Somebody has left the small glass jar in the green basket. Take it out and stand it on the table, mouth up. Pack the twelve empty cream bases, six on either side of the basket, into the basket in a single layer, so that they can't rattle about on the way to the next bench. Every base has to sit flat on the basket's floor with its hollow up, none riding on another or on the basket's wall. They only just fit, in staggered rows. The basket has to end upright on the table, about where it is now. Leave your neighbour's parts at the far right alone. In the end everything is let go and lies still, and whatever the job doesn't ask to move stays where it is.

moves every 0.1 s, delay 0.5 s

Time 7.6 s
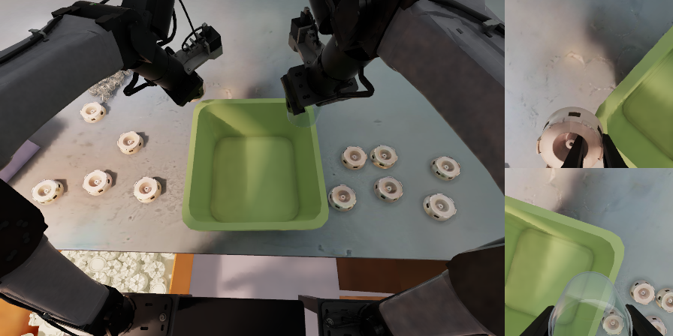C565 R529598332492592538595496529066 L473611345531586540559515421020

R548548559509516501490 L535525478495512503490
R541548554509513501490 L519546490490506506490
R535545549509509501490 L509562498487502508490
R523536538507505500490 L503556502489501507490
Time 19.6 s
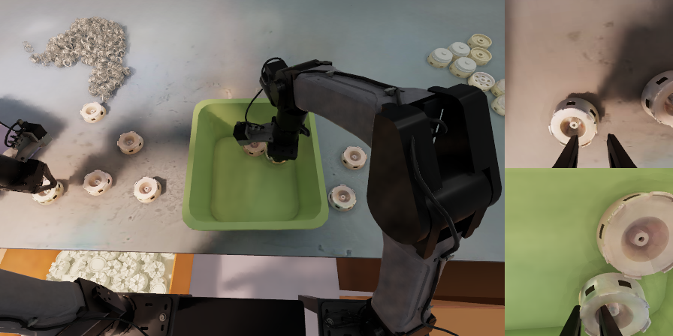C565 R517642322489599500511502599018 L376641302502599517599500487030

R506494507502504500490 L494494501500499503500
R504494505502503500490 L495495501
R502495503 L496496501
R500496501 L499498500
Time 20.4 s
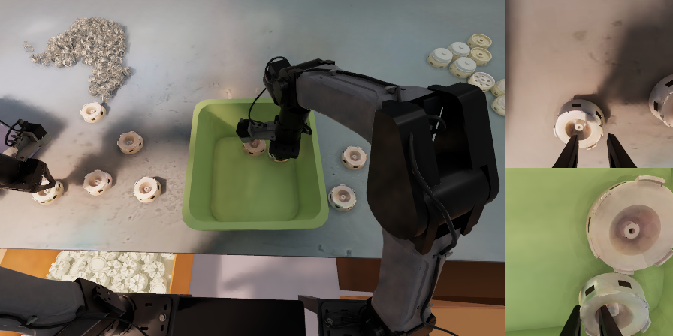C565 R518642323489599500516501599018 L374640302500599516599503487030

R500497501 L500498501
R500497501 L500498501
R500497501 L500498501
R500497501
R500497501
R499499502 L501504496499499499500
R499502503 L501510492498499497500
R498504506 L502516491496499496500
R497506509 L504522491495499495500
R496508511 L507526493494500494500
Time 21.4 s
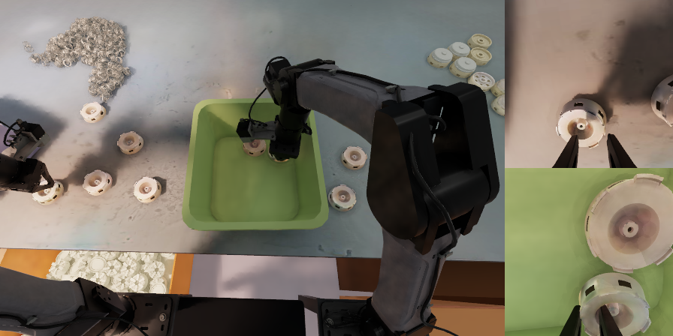C565 R519642323489599501516501599018 L374640302499599516599503487030

R496513509 L508529492493500493500
R497519506497500499490 L508526493494500494500
R498524504495500498490 L507520494495500495500
R499522502495500498490 L506516495496500496500
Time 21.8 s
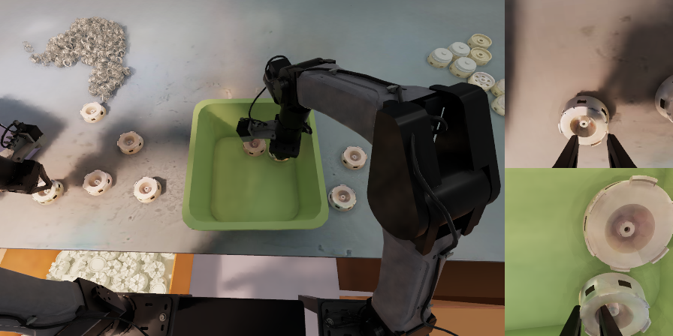C565 R518640325489599503516499599018 L373640301499599516599503489030

R499516501497500499490 L506516495496500496500
R500515498496500499490 L506516495496500496500
R500515498496500499490 L506516495496500496500
R500515498496500499490 L505514496497500496500
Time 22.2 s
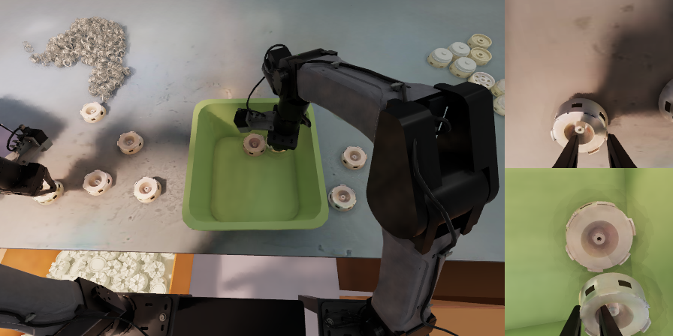C565 R516638329487599507517495599018 L374644300502599513599500489030

R500515497496500498490 L504508497498500498500
R501516497496500498490 L503504498
R501516497496500498490 L503502498
R501516497496500499490 L503502498
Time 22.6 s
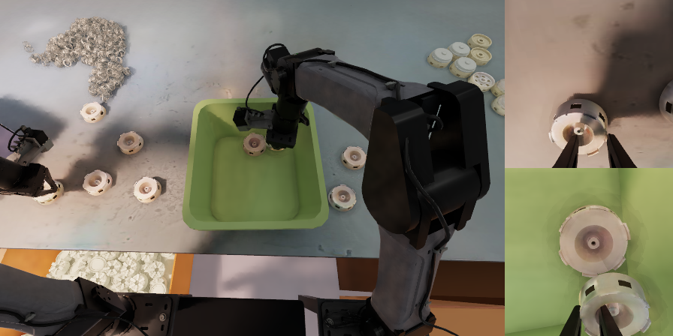C565 R516638330487599507517495598018 L374646299503599511599498489030

R501514497497500499490 L502502498
R501508498
R500503499
hold
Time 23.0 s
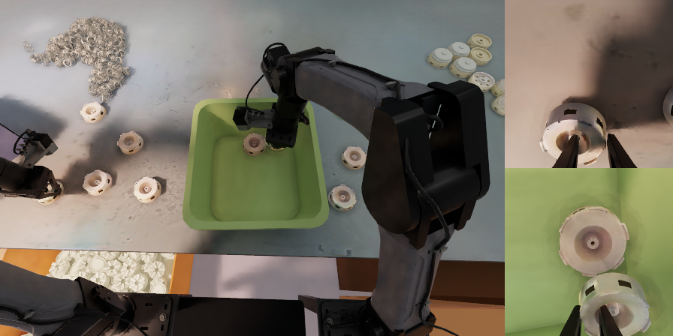C565 R516639330487599507517495598018 L374647299504599510599497489030

hold
hold
hold
hold
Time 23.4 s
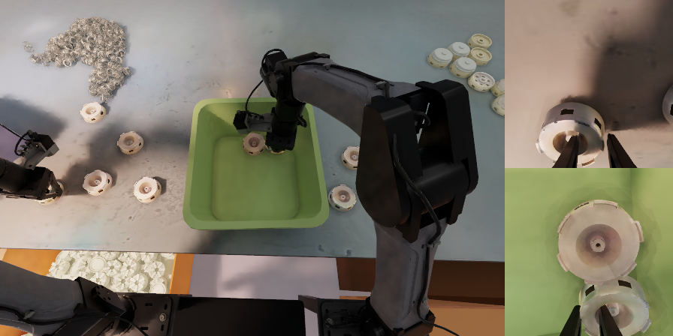C565 R516642329488599504517498599018 L375648298505599510599496489030

R500502499
R501501498
R500501499
R500500499
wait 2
R500499500500500500514 L500500501500500500480
R500499500500500500508 L500500501500500500480
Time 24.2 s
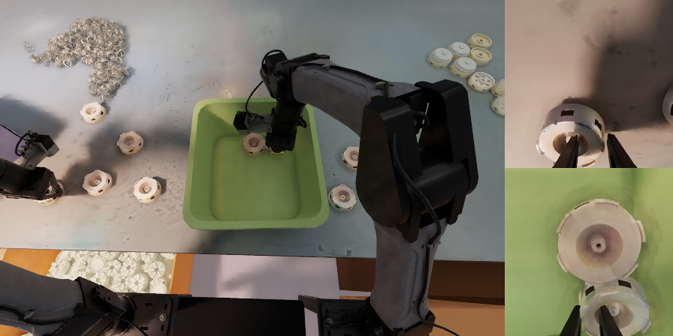C565 R516642329488599504517498599018 L375648298505599510599496489030

R500499500500500500505 L500499500500500500488
L501500500500500500492
L501500500500500500492
L501500500500500500492
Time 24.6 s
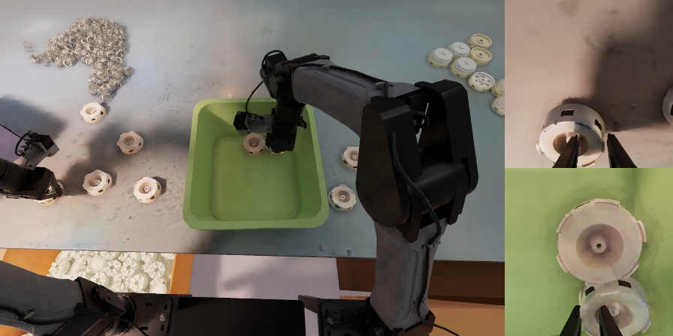C565 R516642329488599504517498599020 L375648298505599510599496489022

hold
R500494501501500500500 L500490500502500502490
R499489502502500501500 L500480500505500504490
R499479503505500502500 L511468503507504506490
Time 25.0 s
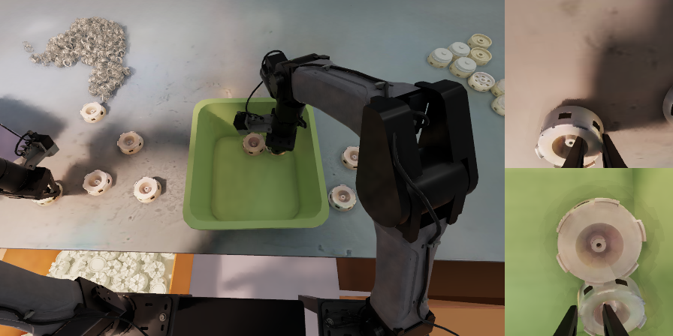C565 R516642329488599504517498599026 L375648298505599510599496489019

R498470505507500503500 L521456508509508508490
R496452503511499505500 L542450517511516509490
R495437502514499506500 L563452522510524508490
R496419497519500508500 L578456521509530506490
R499408494521502509500 L582458519508532505490
R524417492520520511500 L582459516508533504490
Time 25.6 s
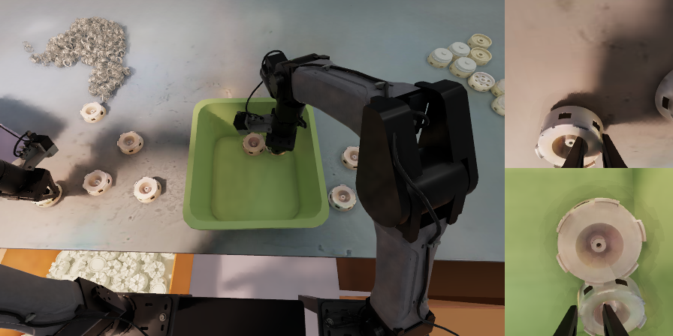C565 R516642329488599505517497599026 L377643298502599514599500487019

R547430495517538513500 L582460515508534504490
R571461498511557515500 L582460514509535503490
R585480510508570516500 L581458515509535503490
R579500513506574517500 L580455519510534502490
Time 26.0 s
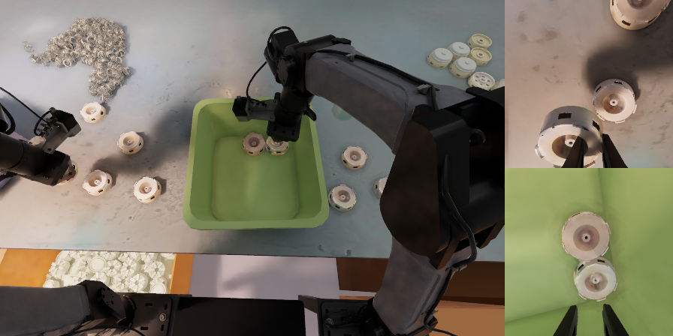C565 R516623330482596521518483597026 L399629308499597526591511460019

R568508513506574518500 L581451523511533501490
R554517512506571518500 L583457522509532501490
R546521513507570518500 L586468520506531501490
R538525513508566516505 L587487517501530502490
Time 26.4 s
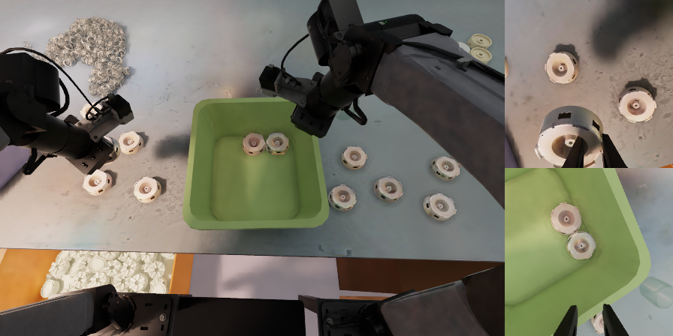C565 R533609325485591538560478577026 L427620313507595531570517431019

R533531513507563514505 L586497515498528502490
R526536513504551510500 L570522515492522504490
R521540513501541507500 L554543515488516507490
R515535511499527503500 L526564511483509509490
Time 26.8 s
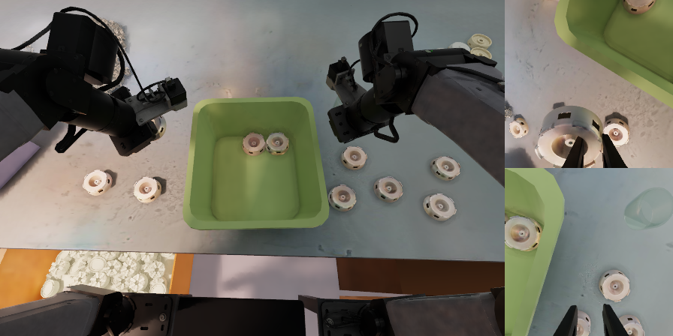C565 R551618324502592539598490519026 L456607321519591536542525413019

R511527510499517501500 L507573508481504510490
R509515509501510500500 L498561505484502508490
R508505509502507499500 L497547505488502506490
R507499508503505498500 L498530506492502504490
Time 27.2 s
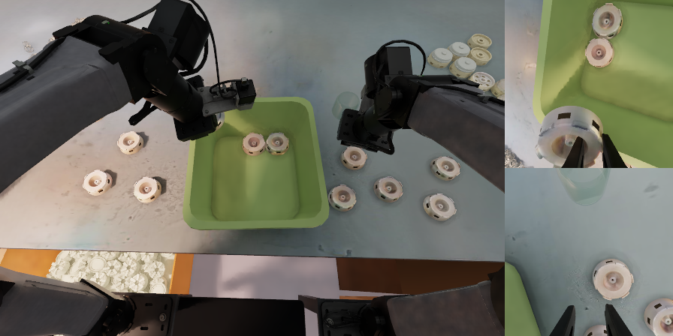C565 R557630325511593534594501467030 L481614325524594523517520404019

R507499508503503498500 L500521507494502502490
R506499508503502498500 L500511506497502501490
R506499508503502498500 L499504504
R506499507503502498500 L499498504
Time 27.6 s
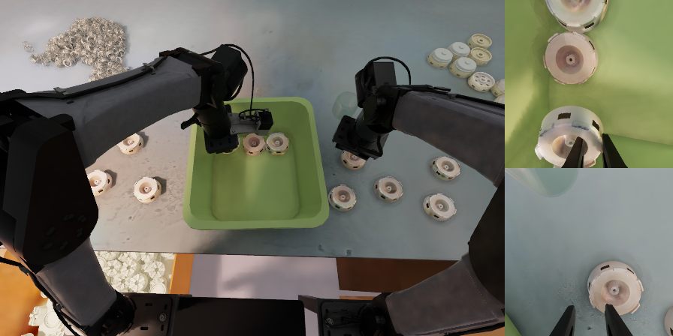C565 R558637326513595529589501455030 L482639324513599502515500401019

R504498505502501498500 L499497504
R503498503 L499497504
R501499502 L499498504
L499498503
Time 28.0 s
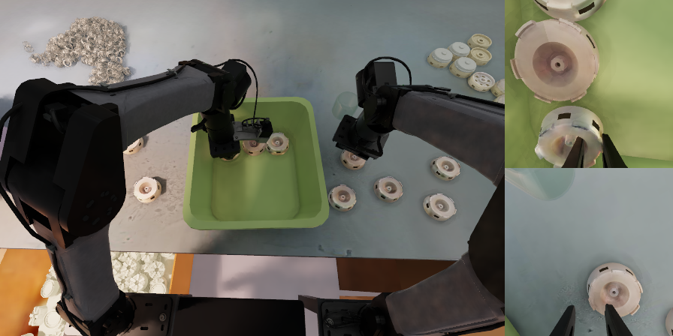C565 R558637327514594530589501454030 L482645324511599498515496401019

hold
L500501498
L500501497
L500501497
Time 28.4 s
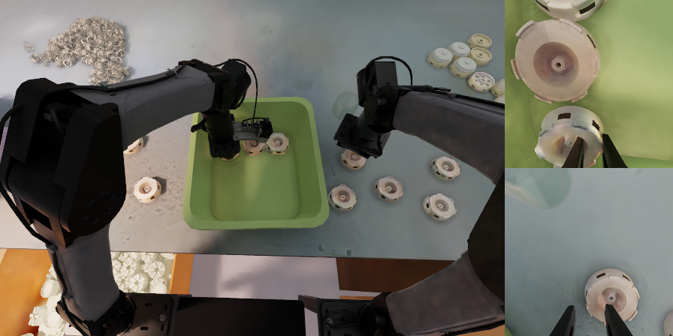C565 R560637328516594531588501453030 L482644325511599499514497401019

hold
hold
hold
R500503500499500500500 L501503500499500500490
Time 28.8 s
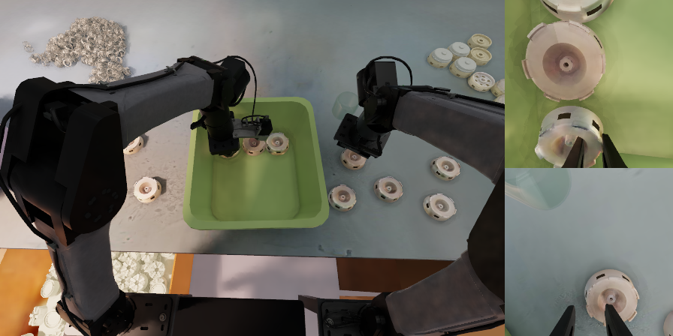C565 R560637328516594531588500453030 L482644326511599498513497401019

R501507500498501500500 L501507501
R502513499496501500500 L501509503498499501490
R501517497495501500500 L502509505
R501516497495501500500 L502506507
R501514496495500500500 L502505507
R501507498 L501506506
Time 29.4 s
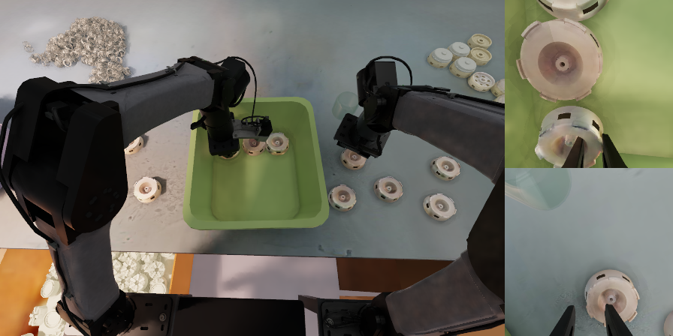C565 R560638328516594530588500453030 L482645325511599497513496401019

R501503499 L500507506
L500503506501499500490
L501499507502499499490
R500500498 L501499506
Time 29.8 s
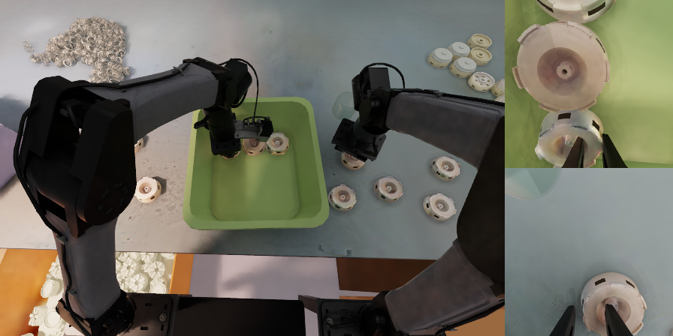C565 R560643327516596525588497453030 L483646327510599496513495401019

R500500498 L500499506
R500501498 L501499505
R500501497 L501499505
R500501497 L501500505
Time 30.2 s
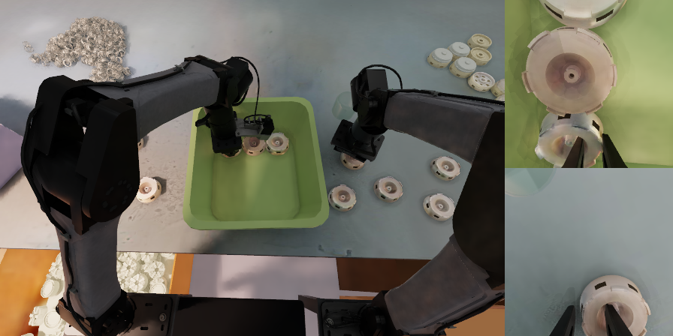C565 R560644327516596524588497453030 L483646328510599496513494401019

R500501497 L501500505
R500501497 L501500504
R500501497 L501500504
R500501498 L501500503
L501500503
L501500503
L501500503
L501500502
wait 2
R500500499500500500480 L500500501501500500514
R500500499500500500480 L500500501501500500508
